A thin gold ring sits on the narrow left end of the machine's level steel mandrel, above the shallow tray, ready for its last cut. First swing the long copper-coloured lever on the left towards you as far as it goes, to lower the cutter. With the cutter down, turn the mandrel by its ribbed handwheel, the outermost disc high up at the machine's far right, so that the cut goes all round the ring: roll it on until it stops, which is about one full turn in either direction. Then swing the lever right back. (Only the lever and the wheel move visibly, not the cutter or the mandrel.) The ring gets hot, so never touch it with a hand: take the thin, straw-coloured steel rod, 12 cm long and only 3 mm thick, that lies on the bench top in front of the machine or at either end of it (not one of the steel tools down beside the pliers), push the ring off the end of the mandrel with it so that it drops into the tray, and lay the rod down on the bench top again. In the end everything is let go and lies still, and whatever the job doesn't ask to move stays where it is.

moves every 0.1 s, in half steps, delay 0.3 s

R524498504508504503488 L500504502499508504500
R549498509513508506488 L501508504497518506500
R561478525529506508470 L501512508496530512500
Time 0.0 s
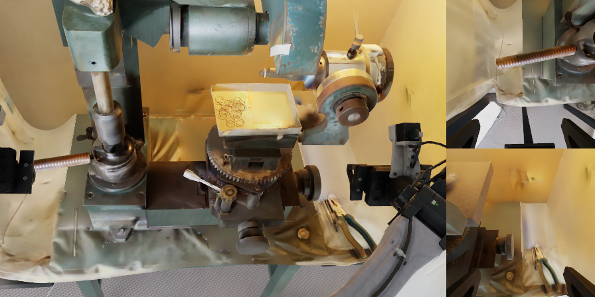C552 R584648357496554584600500505092 L419651342499589546600498506092

R560458542541500512476 L502518512496542516500
R536428554551486510465 L502520514495550517500
R519410560555478508477 L504520517497554518500
R499402561553468508467 L503518521500556516495
R487398557551464508478 L505516523500556514495
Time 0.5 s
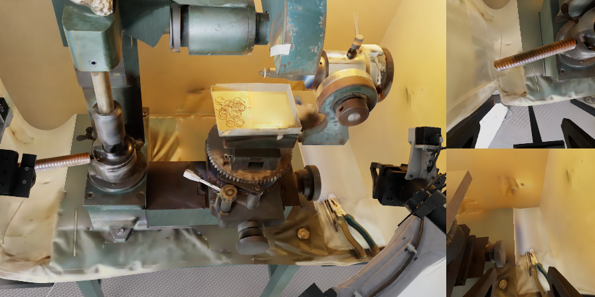C552 R594648360499546589600504499052 L419653343500590544600504493092

R476398553548458505475 L506514525502556514493
R468394550546456503486 L508514526502558512495
R461402543540456500500 L510512526504558513493
R460418534533458497500 L510512526504558511496
R463430529527462496500 L510510526506558511493
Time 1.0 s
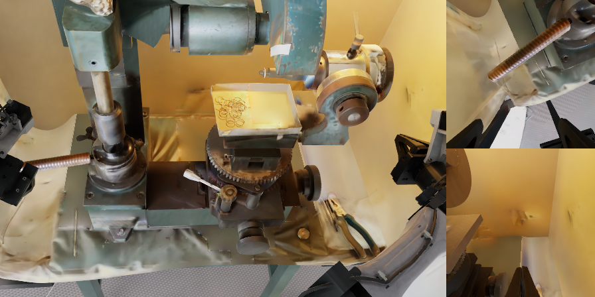C552 R597637370484521596598509514001 L418657346502592540592514463084

R466438527525464496500 L512510526507558509495
R454444537523458495500 L510510528509558509492
R444446546521452495500 L508510529509558509495
R437452557519458495500 L503512531509558509491
R436460561515468496500 L501514533509558509494
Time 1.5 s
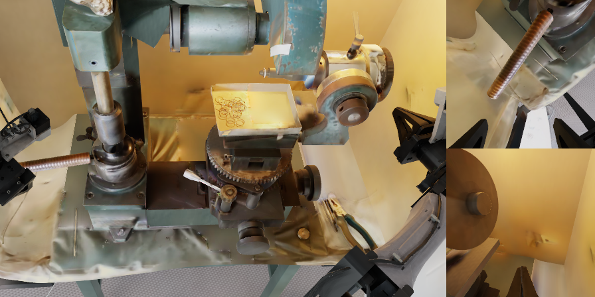C552 R592628377464506593593506536000 L419659349506592538574522436073

R452468533509480497500 L493516535511558510489
R472472510506488499500 L486516536515560510492
R490476497504496499500 L477528543515552508500
R495480495 L470542550515548506500
R495482495 L475546545512538502500
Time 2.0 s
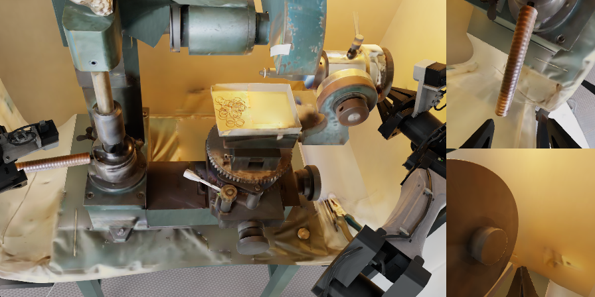C552 R582624388446500584584503554000 L417664354510592537547528417058

R495482495 L494554542508528501500
R495482495 L510554538508520501500
R495482495 L521552536506514499500
R495482495 L521548536507510497500
R495484495 L515522522509502497479
